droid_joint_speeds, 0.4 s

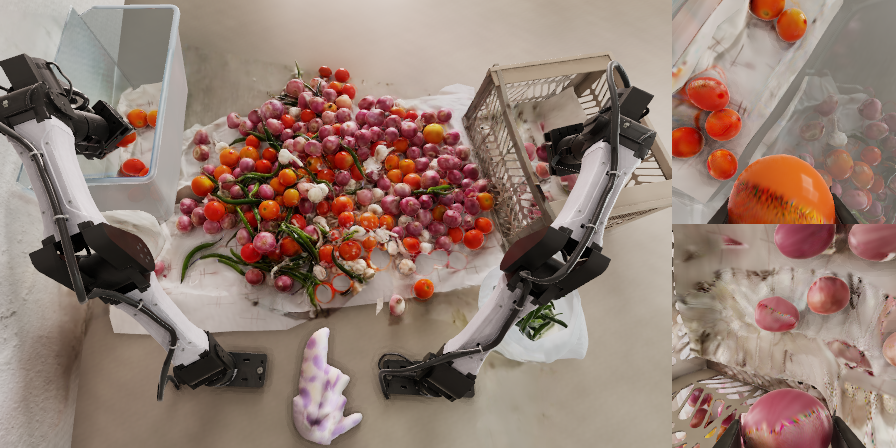R joints -30 140 145 -69 -8 47, 501 -498 157, 45 -10 -89, -87 -27 -41, 48. L joints 31 127 135 -73 13 -17, 462 457 210, 48 2 -88, 62 -72 32, 46. Camera 53 -13 837, 34 0 -94, 4 -100 1

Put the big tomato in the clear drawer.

[0.00, 0.18, 0.07, -0.02, -0.03, -0.07, 0.51, 0.01, 0.24, 0.02, 0.09, 0.02, -0.03, 0.52]
